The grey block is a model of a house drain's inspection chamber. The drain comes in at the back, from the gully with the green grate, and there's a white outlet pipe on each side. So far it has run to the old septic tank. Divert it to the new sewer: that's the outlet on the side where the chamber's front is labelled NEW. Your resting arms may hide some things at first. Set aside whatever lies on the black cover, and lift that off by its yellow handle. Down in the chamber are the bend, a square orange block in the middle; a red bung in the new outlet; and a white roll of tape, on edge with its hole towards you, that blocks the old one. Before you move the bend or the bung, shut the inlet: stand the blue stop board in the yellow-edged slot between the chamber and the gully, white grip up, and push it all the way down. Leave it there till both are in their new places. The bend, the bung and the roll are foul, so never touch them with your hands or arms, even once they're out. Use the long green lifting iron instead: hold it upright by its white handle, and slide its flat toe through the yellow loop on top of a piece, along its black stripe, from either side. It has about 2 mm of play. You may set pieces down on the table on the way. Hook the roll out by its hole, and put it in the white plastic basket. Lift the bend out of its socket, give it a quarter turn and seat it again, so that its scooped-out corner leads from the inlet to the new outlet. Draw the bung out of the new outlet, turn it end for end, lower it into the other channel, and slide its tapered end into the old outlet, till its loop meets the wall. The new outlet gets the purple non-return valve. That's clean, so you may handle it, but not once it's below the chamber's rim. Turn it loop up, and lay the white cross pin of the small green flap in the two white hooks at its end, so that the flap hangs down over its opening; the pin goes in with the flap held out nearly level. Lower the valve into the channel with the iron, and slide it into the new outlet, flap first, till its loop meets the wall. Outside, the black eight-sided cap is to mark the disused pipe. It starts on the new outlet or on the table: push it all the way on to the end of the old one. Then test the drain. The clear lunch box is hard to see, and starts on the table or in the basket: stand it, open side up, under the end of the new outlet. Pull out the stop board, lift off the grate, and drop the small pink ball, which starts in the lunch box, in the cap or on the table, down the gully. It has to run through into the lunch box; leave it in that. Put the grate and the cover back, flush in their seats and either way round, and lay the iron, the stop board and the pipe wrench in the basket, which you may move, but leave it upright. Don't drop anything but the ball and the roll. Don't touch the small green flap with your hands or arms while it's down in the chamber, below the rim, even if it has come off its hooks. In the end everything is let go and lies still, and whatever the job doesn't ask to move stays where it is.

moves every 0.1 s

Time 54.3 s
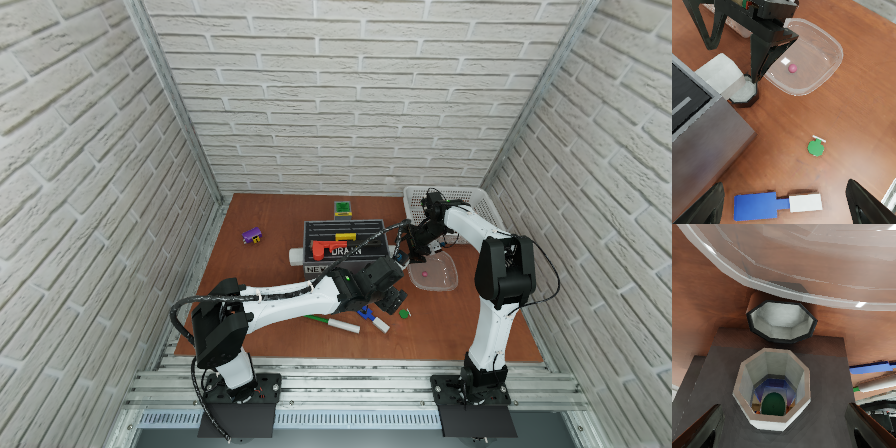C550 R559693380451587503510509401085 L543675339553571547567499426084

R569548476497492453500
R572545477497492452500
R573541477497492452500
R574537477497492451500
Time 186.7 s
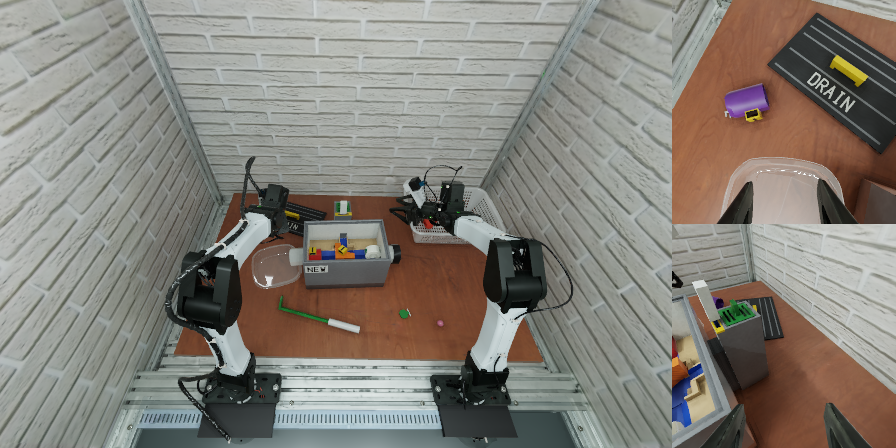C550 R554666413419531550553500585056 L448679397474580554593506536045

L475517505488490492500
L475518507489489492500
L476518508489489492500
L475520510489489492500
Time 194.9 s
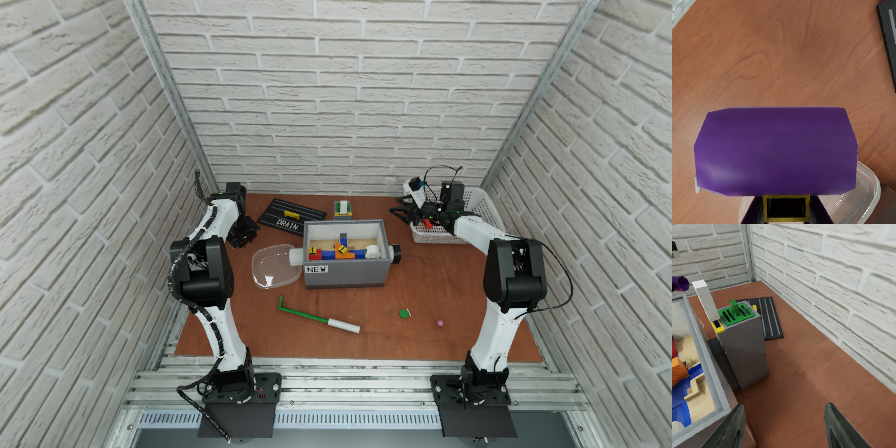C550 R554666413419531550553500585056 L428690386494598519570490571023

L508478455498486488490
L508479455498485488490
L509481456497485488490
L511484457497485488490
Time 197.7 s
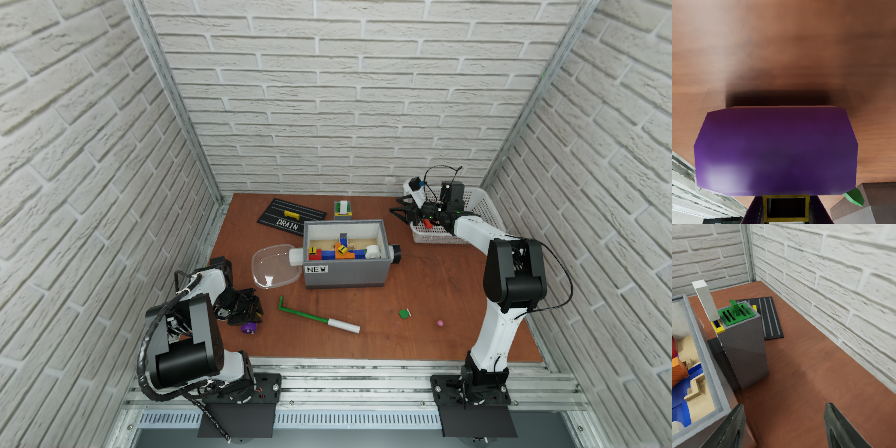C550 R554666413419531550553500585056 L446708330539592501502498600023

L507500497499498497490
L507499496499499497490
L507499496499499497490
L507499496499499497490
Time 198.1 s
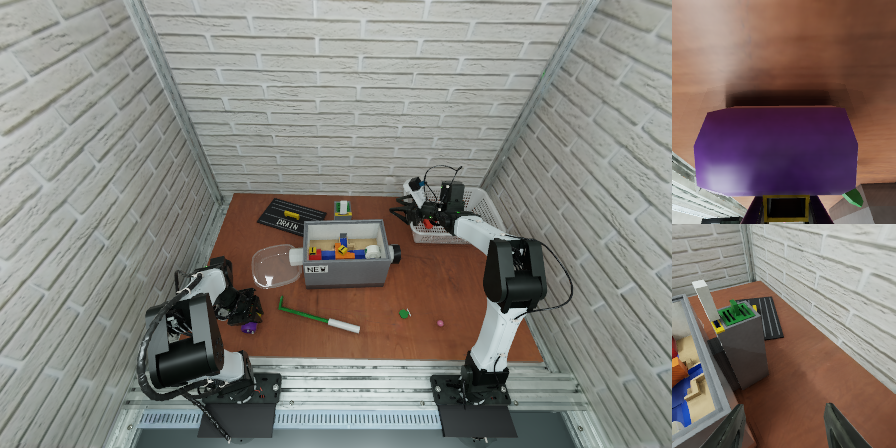C550 R554666413419531550553500585056 L446708330540592501501498600023

L507499496499499497490
L506499496
L504500496
L502500497
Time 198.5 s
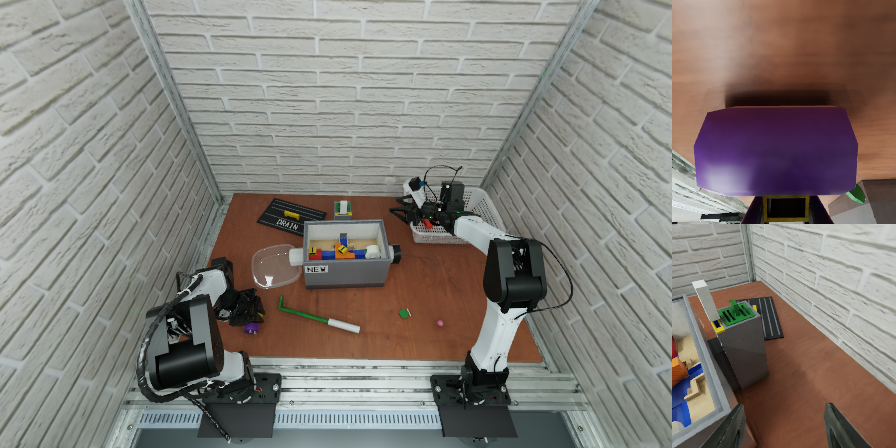C550 R554666413419531550553500585056 L448708330542591502501498600023

L501500497
L500500498
L500500498
L500500498
L500500498
L499500498
L499500498
hold
L499500498
hold
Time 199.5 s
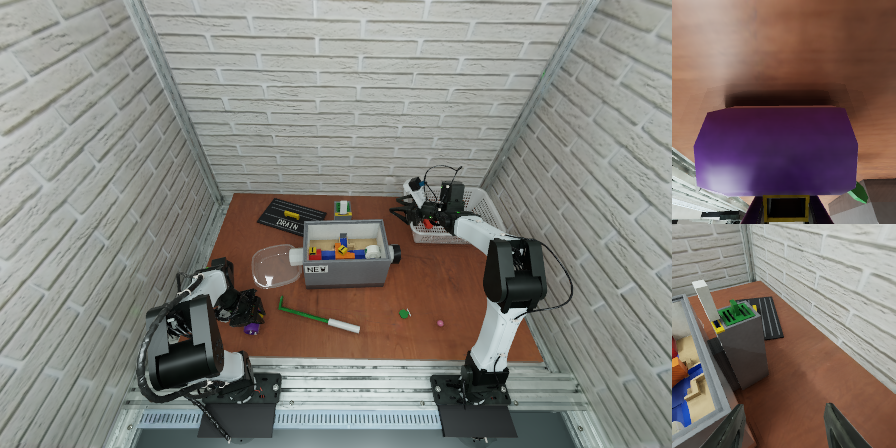C550 R554666413419531550553500585056 L448708330542591501500498600023

hold
hold
L499500499500500500520
L499500499500500500520
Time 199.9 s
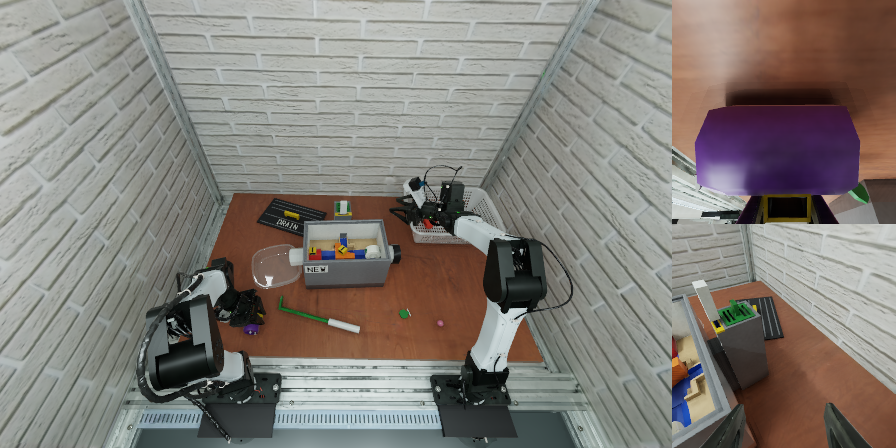C550 R554666413419531550553500585056 L448708329542591501500499600035

L499500500500500500515
L499500502
L499500503
L499500504
R495492493 L496489504
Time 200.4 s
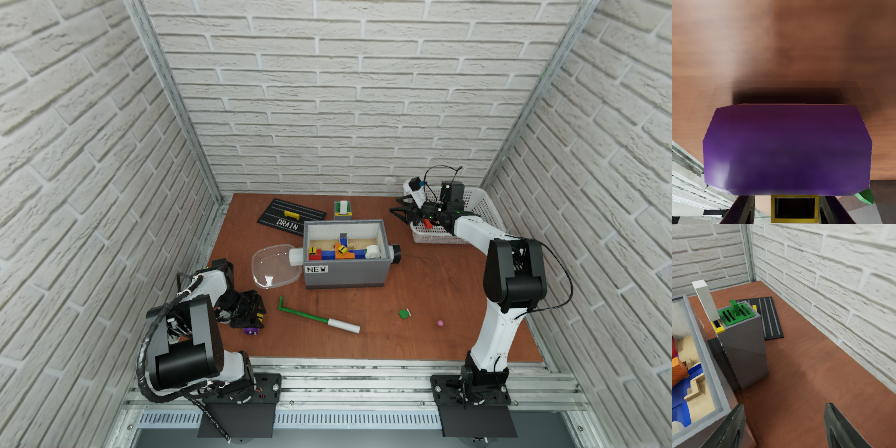C550 R554666413419531550553500585056 L448708329543590500501500600042

R490483486500501499500 L493477505
R479482472498500499500 L489463505501500502500
R468479460497498498500 L487453504502501504500
R465478458498496499500 L483460502504505506500
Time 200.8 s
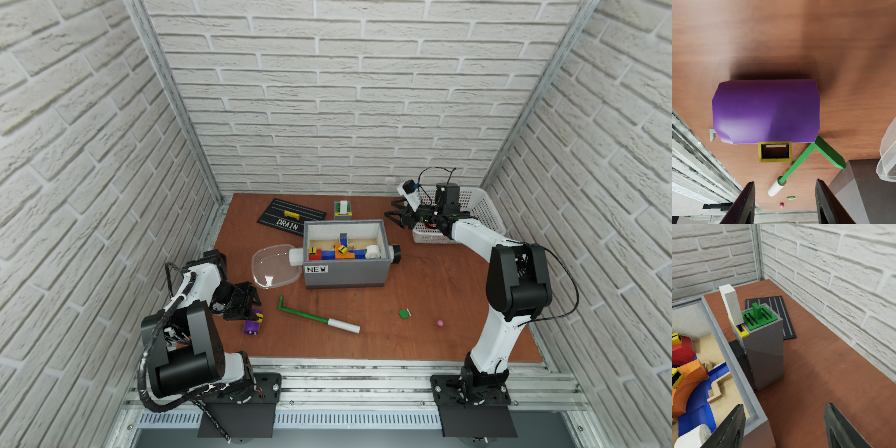C550 R546664405418532547550500587056 L445698332541591503501496600042

R468482462498497499500 L478470500506509508500
R473490467497498499500 L472481504510514512500
R475495468496498498500 L468485510514517515500
R474495468497498498489 L465485514516519517500
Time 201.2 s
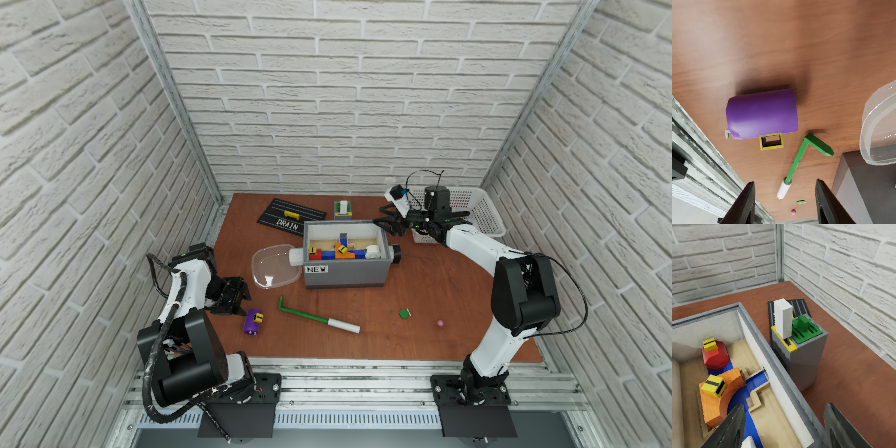C550 R536661394416534542545501589054 L438692332533594507512488599042

R474494467498497498489 L462484516516520519500
R474493467499497499494 L460482516515520520500
R475492468500497499500 L459481516515520521500
R474491470501497500500 L459480514514520521500
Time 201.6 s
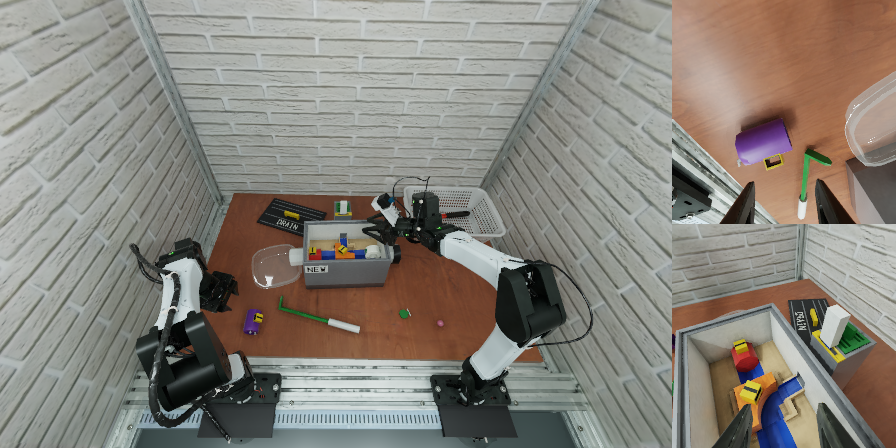C550 R526662384414536536539501592046 L428688335520597514532480593042

R474489471502497501500 L459479513513519522500
R473489471503497501500 L459477512512519523500
R474489472503498501500 L458476512511519523500
R474490472503498501500 L457474511510519524500
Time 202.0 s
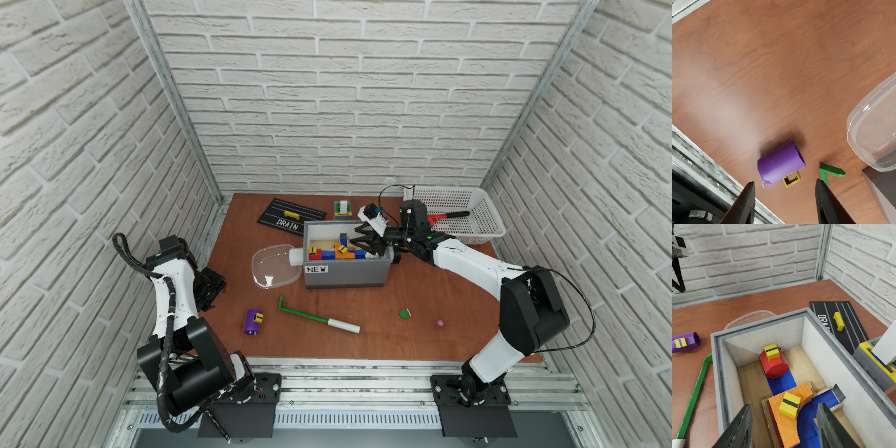C550 R516662374412537530533501595046 L419684335507598519550480584042

R475492473503498501500 L457473510509518525500
R475493473502497501500 L458471508508518525500
R475494472502497501500 L458469507507517525500
R475499474501497500500 L459471505505516524500
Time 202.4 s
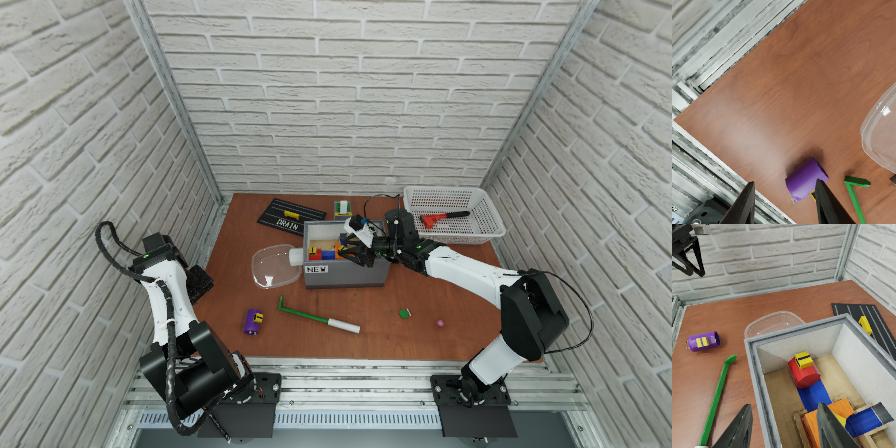C550 R506664364411539524526501596046 L409678334494597522566487574042

R475505475500498500500 L461474503503515523500
R474506475500498500500 L470479504503513519500
R472508475500497500500 L477481507504511516500
R472507476501497500500 L482483510505508513500
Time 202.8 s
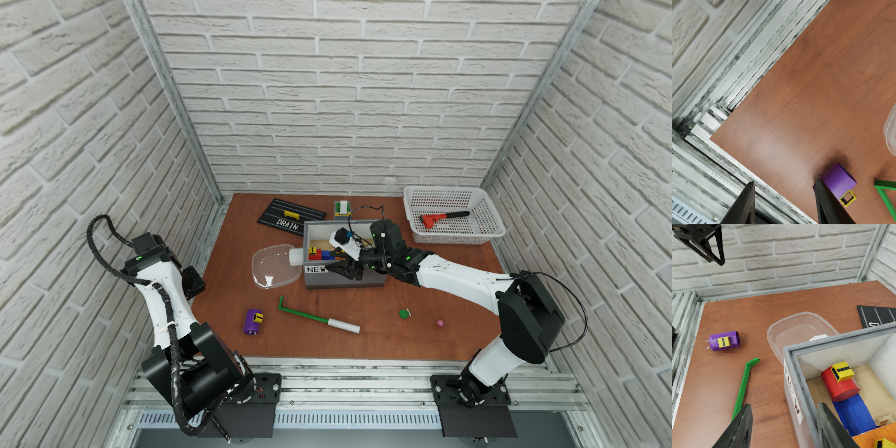C550 R497666354410540518520501598046 L405676333486597521575496566042

R473508479501498500500 L484484510506504511500
R471504480501498501500 L485485511506502509500
R468498481502498502500 L486485510507501508500
R467499482502498502500 L486485510507500508500
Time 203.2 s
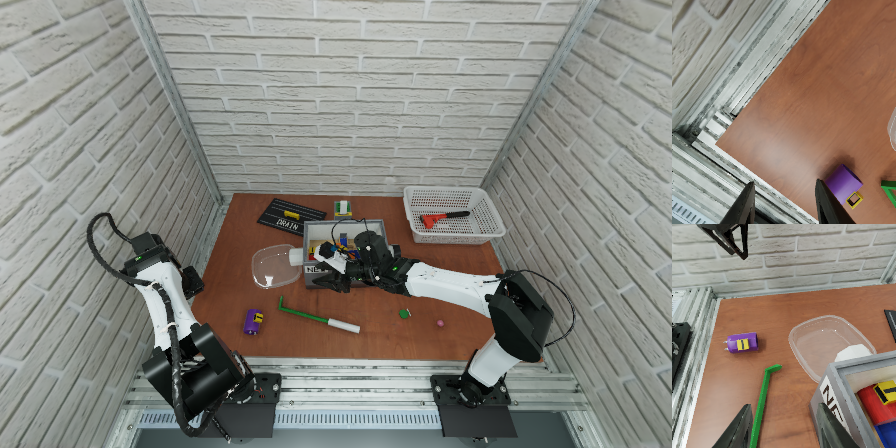C550 R488670345410542512514501599046 L403675333484596523577498563042

R466498483502498503500 L488486509506500507500
R466496486503498504500 L492490508504500505500
R466496486503499504500 L495495505502500503500
R464497487503499504500 L499499502
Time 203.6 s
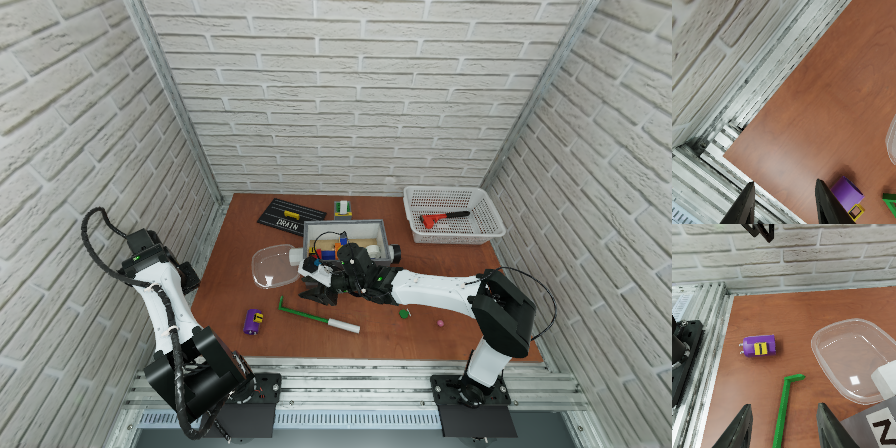C550 R479675337410543507508501600046 L401672335478594527577500563042

R462498486503499504500
R461500489503499505500
R462501491502499505500
R463503494502499505500
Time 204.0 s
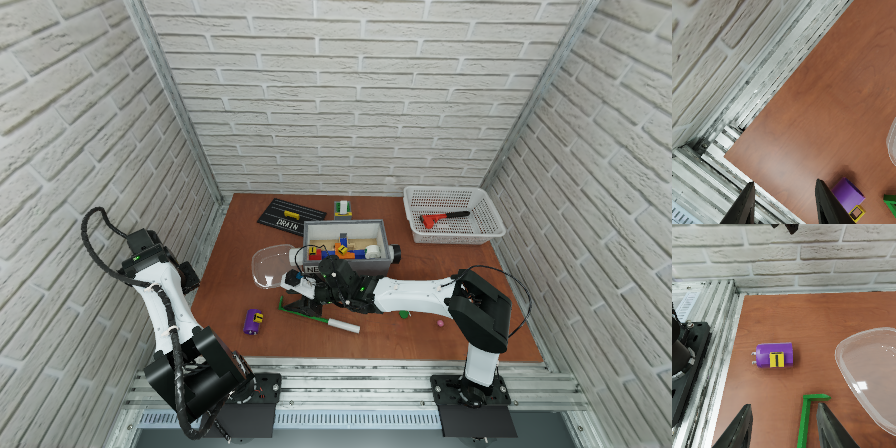C550 R468680331410544503504500600046 L400672335478594527577500563042

R463503495502499505500
R461505497502499506500
R459508498502499506500
R462509502502499506500
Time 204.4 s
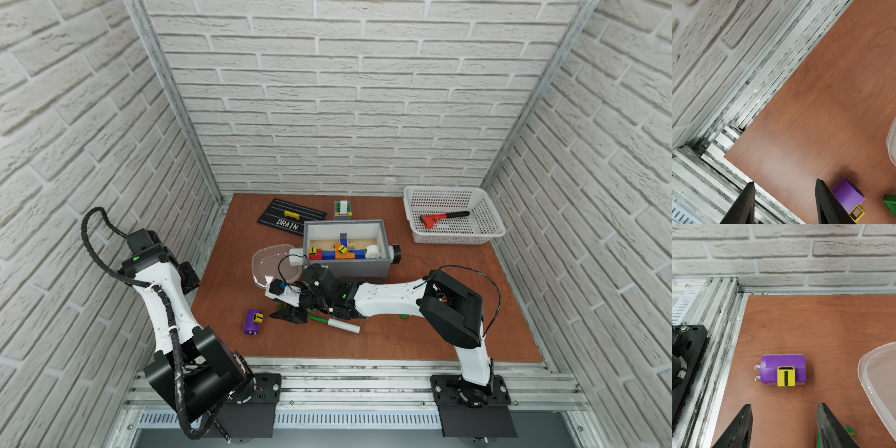C550 R458688328410544500500500600046 L400672335478594527577500563042

R466509504502500505500
R476508504501501504500
R484507503501501503500
R490500502501501503500
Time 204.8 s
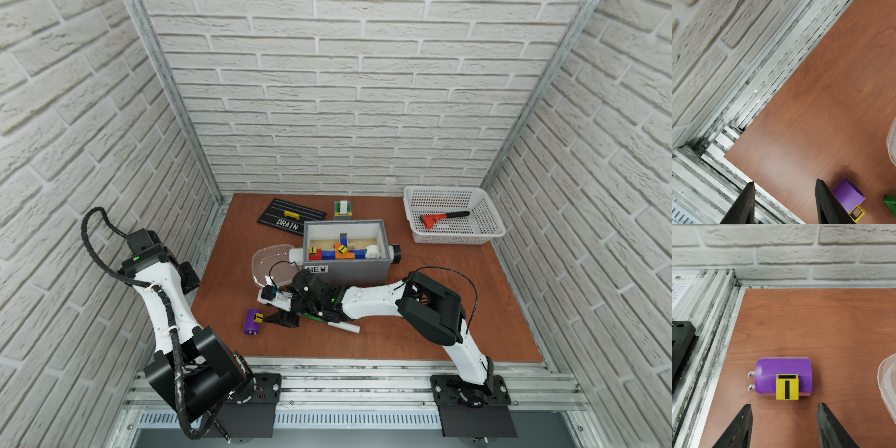C550 R453696328411545499499501600046 L400672335478594527577500563042

R491493502501501504500
R491488502501501505500
R491487503501501505500
R492488502501501504500
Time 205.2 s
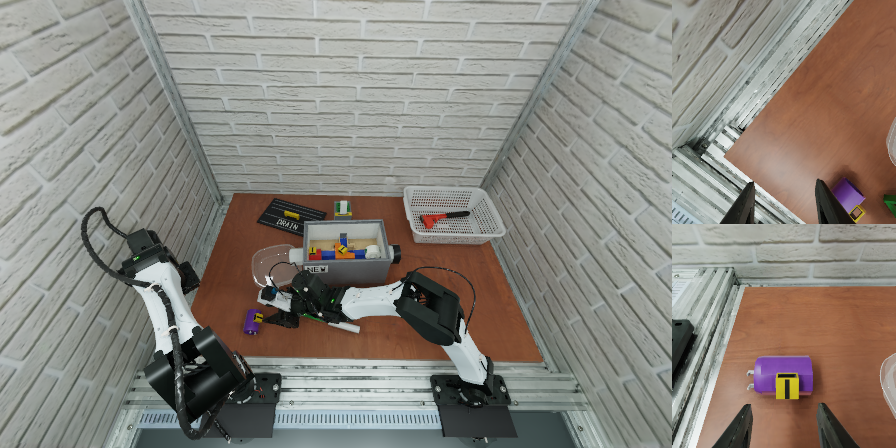C550 R452696329411545499499501600046 L400672335478594527577500563042

R492489502501501504500
R493490502501501504500
R495494501
R498498501
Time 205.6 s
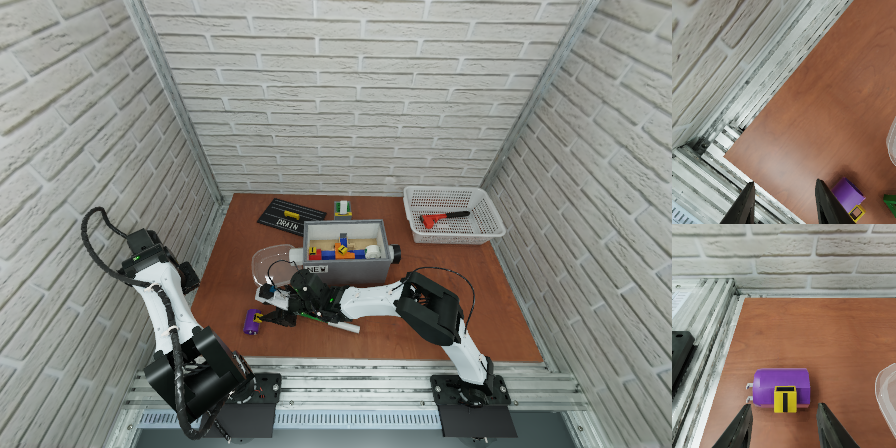C550 R450693329409541500500500600046 L400672335478594527577500563042

hold
hold
hold
R496509500
R493517500500500499500
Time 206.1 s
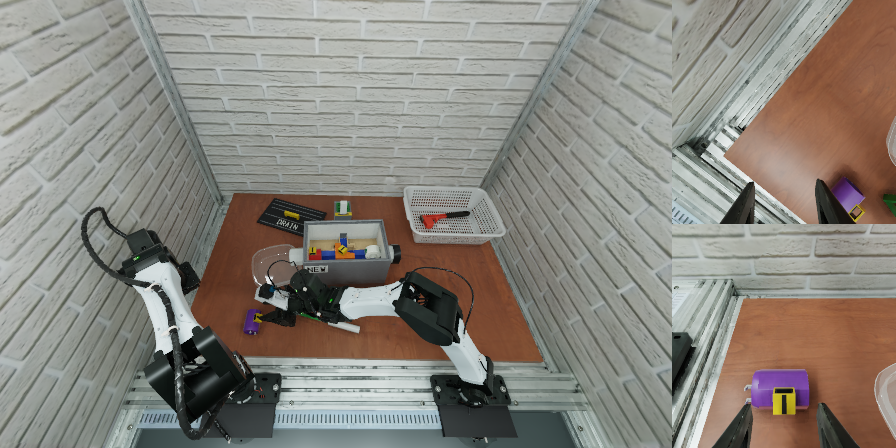C550 R449694329409541500500500600046 L400672335478594527577500564042

R489526499
R488530499499501498500
R488525499
R489520500
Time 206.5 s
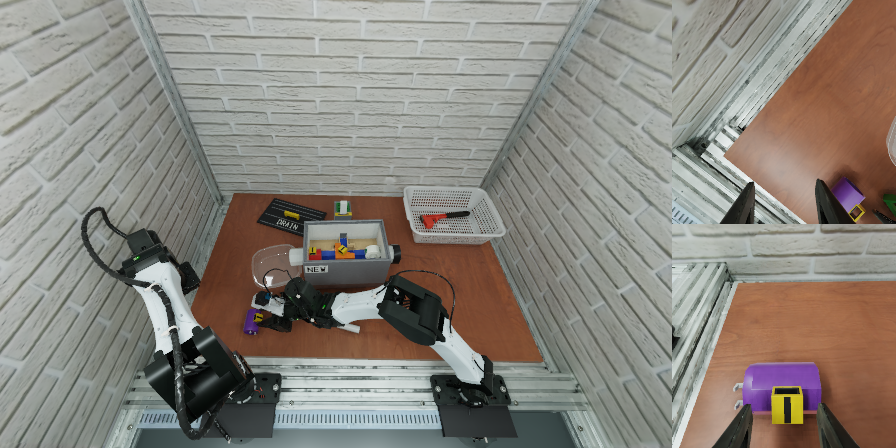C550 R446705329410544500500501600046 L400672335478594527577500563042

R491512501
R493507502
R496502502
R498499501
